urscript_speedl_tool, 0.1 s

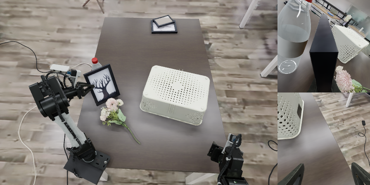R 384 839 244, 31 59 75, 93 -1 -38, 80. L -267 791 565, 86 19 48, 51 -47 -72, 15. Camera 929, -1 84 55, 100 1 0

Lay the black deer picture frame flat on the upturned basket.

speedl(in_tool([0.000, 0.000, 0.000, 0.00, 0.00, 0.00]), a=5) # right
rq_move(39) # right
speedl(in_tool([0.177, 0.075, -0.021, 0.33, -0.19, 0.51]), a=5) # left
rq_move(255) # left
